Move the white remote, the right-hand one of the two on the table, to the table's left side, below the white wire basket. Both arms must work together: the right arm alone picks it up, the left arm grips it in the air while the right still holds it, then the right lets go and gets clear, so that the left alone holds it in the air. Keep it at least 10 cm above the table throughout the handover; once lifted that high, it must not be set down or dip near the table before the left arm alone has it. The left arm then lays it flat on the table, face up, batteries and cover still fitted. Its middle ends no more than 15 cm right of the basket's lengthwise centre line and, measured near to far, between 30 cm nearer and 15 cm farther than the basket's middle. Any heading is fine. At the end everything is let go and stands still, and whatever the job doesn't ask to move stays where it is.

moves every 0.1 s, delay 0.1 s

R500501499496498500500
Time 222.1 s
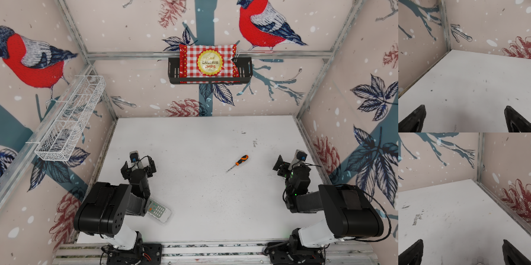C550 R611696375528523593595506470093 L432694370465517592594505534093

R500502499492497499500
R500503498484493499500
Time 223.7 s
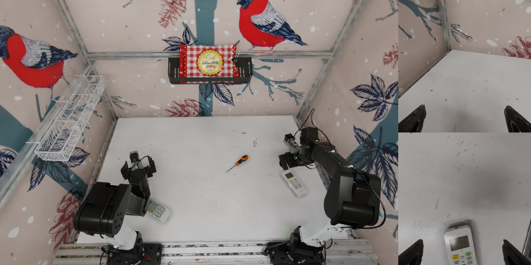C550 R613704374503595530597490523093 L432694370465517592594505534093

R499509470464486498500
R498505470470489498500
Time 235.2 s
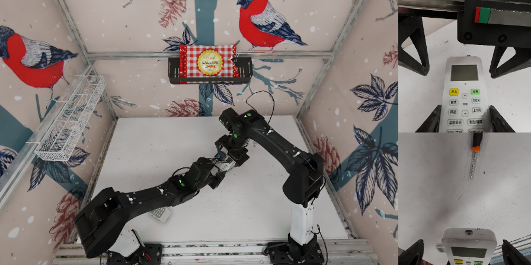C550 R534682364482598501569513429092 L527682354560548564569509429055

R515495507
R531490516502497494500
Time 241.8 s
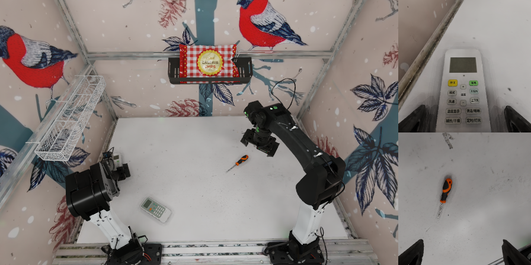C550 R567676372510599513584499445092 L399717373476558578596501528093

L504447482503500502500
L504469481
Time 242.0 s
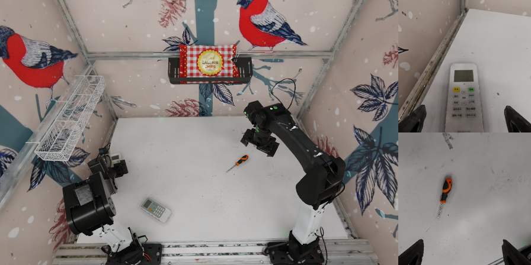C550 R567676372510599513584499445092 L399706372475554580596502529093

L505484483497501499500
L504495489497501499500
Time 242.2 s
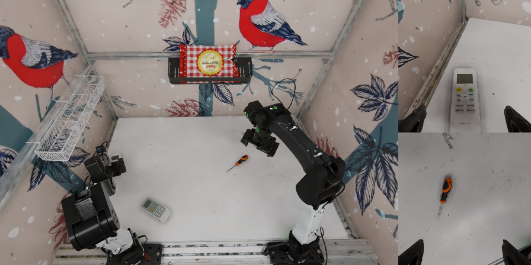C550 R567676372510599513584499445092 L400700370474554580596502529093

L502497494
L501495498
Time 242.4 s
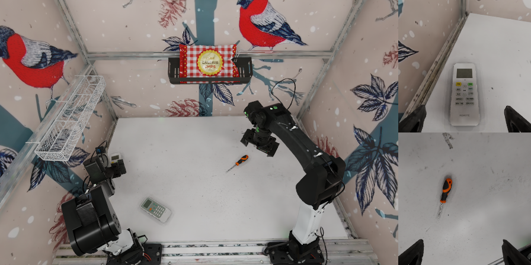C550 R567676372510599513584499445092 L400701368475557579596501529093

L499492500502501502500
L499490501503501502500
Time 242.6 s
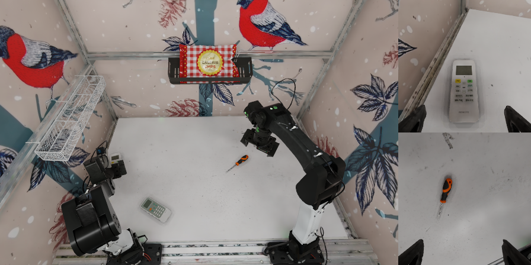C550 R567676372510599513584499445092 L401702367476558578596501529093

L498489501504501502500
L498490501504501502500
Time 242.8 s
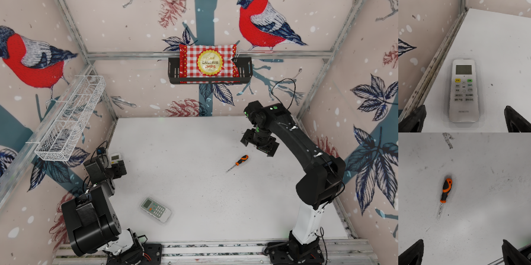C550 R567676372510599513584499445092 L401702367476558578596501529093

L499492501503501502500
L500495502
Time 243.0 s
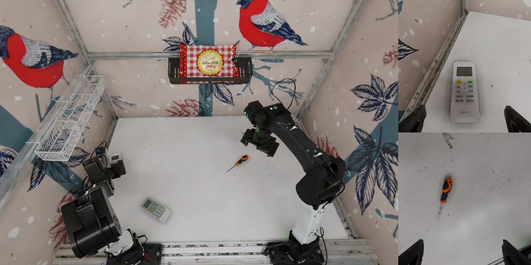C550 R567676372510599513584499445092 L400700367476557579596501529093

L500498501
hold
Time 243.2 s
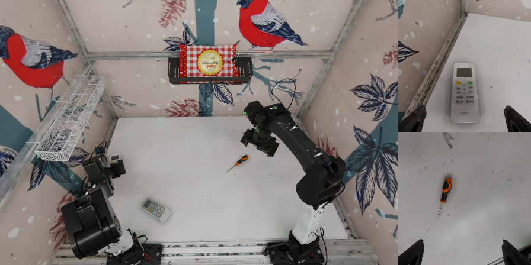C550 R567676372510599513584499445092 L400700367476556579596502528093

hold
hold
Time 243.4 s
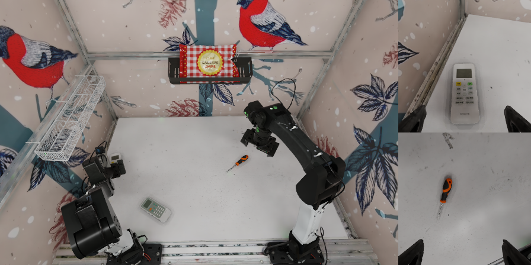C550 R567676372510599513584499445092 L400700367476555580596502528093

hold
hold
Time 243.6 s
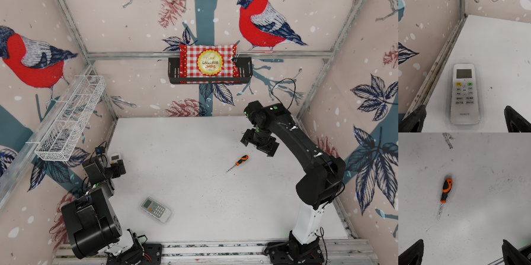C550 R567676372510599513584499445092 L400700368476555580596502528093

hold
hold
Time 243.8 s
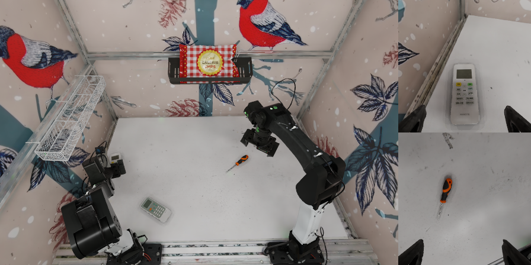C550 R567676372510599513584499445092 L400699368476555580596502528093

hold
hold
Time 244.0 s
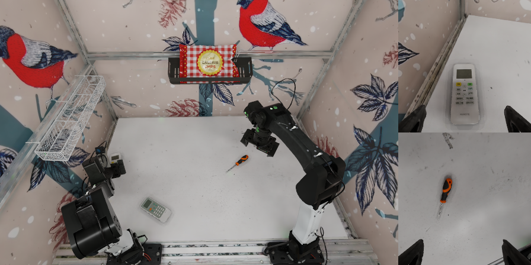C550 R567676372510599513584499445092 L400700368476555580596502528093

hold
hold
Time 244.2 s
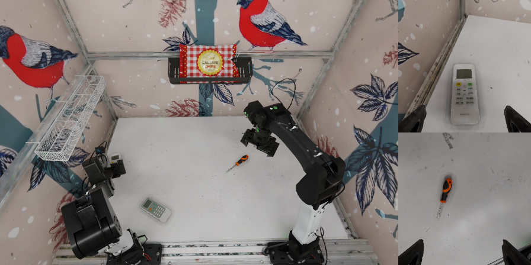C550 R567676372510599513584499445092 L400700368476555580596502528093

hold
hold
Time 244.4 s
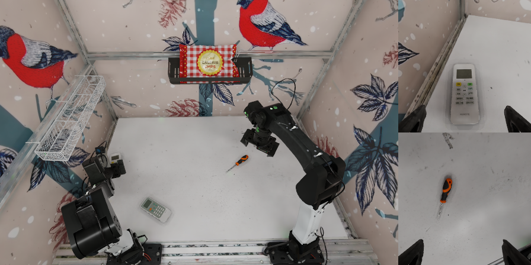C550 R567676372510599513584499445092 L400700368476555580596502528093

hold
hold
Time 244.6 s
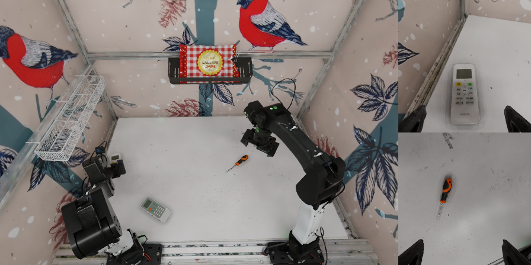C550 R567676372510599513584499445092 L400700368476555580596502528093

done
